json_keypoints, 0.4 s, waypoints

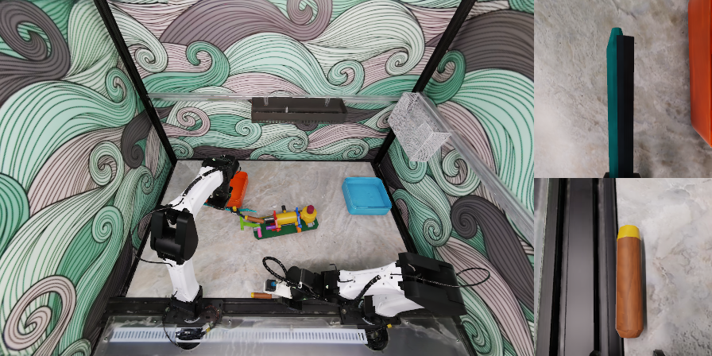R 47 16 28, 1 66 -75, 100 -4 -2, 31. L 342 243 146, 6 20 -98, 97 -26 0, 12. Camera -135 54 887, 65 0 -76, 1 -100 1
{"right": {"points": [45.5, -63.6, 117.7, 21.2, 16.9, 28.4, 72.1, 14.8, 27.2]}, "left": {"points": [334.5, 218.5, 263.7, 356.8, 238.5, 146.4, 326.4, 246.7, 146.3]}}

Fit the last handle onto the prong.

{"right": {"points": [48.0, -36.7, 116.7, 25.5, 50.9, 33.7, 76.6, 48.4, 33.0]}, "left": {"points": [334.7, 218.9, 263.5, 351.4, 240.1, 146.2, 332.1, 245.2, 146.0]}}
